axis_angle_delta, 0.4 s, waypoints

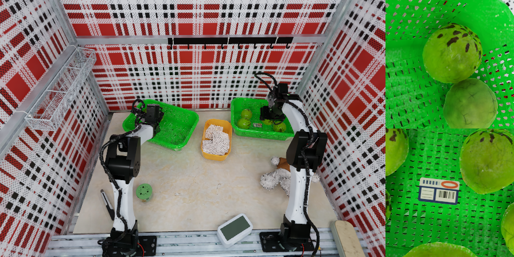R 558 -350 125, 45 -3 -89, -7 -100 0, 66. L 589 276 103, 80 23 -55, 57 -57 59, 93. Camera -157 71 883, 65 -2 -76, -3 -100 0

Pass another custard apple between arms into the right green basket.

right position: 1.4 -0.1 -2.3; rotation: -0.09 -1.00 0.00 1.9; gripper: 2.6
left position: 3.2 1.1 -2.3; rotation: -0.42 0.88 0.21 4.9; gripper: 9.3
